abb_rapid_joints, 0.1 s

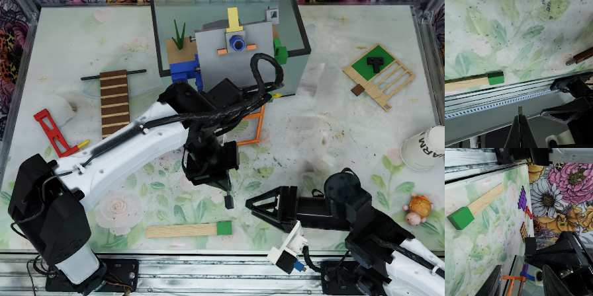R joints 41 47 13 9 -38 -99, 130 -51 138, 13 94 -33, 16 30 94, 44. L joints -45 105 88 -74 30 -49, 177 7 132, -38 -34 -86, 14 -94 31, 3. Camera -1 3 844, 34 2 -94, 1 -100 -2
T_ROB_R: MoveAbsJ [41.4,46.9,13.4,8.7,-37.6,-98.9], vmax, fine, tool0;
T_ROB_R: g_MoveTo 43.7;
T_ROB_L: MoveAbsJ [-45.3,105.3,87.7,-73.7,30.3,-49.5], vmax, fine, tool0;
T_ROB_L: g_MoveTo 2.8;

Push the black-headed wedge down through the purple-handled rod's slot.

T_ROB_R: MoveAbsJ [43.7,46.4,15.2,5.8,-35.2,-98.3], vmax, fine, tool0;
T_ROB_R: g_MoveTo 43.6;
T_ROB_L: MoveAbsJ [-45.9,107.7,88.9,-73.8,32.0,-47.9], vmax, fine, tool0;
T_ROB_L: g_MoveTo 0.0;
